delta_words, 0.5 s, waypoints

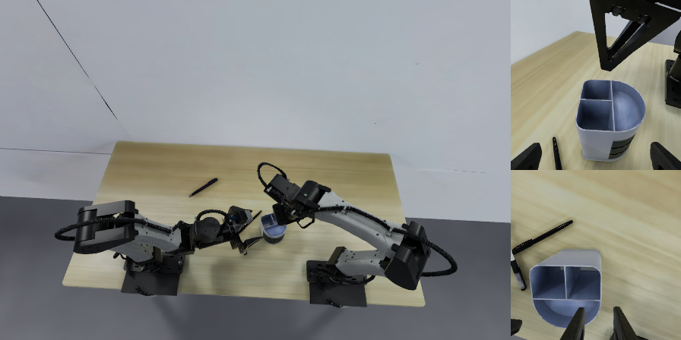R 106 836 318, -9 97 22, 95 1 32, 25. L 2 869 294, 89 29 35, 37 -1 -93, 94. Camera 979, 1 86 50, 100 -1 0

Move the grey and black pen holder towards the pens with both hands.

R right 1 away 1 tipaway 0 close 1 L right 15 up 10 near 6 tipaway 2 cw 3 tipright 3
